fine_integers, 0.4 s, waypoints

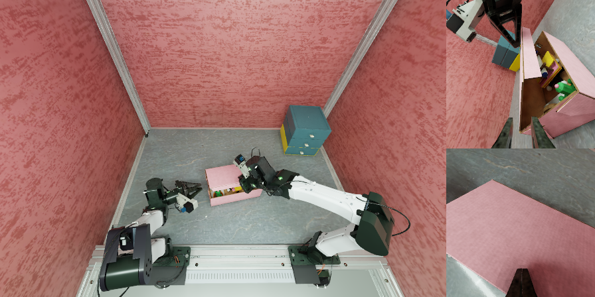R 275 -8 169, 51 45 -73, 67 -74 1, 0. L 241 178 151, 43 -90 -11, -44 -9 -89, 22. Camera -130 85 869, 64 -2 -77, -1 -100 2
27522,-808,16922,-25293,-9708,-9947,0,24057,17753,15141,10104,-21110,20892,2193

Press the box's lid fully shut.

25917,-1393,12722,-25725,-9893,-9281,0,24284,17804,15321,10039,-21146,20945,2239
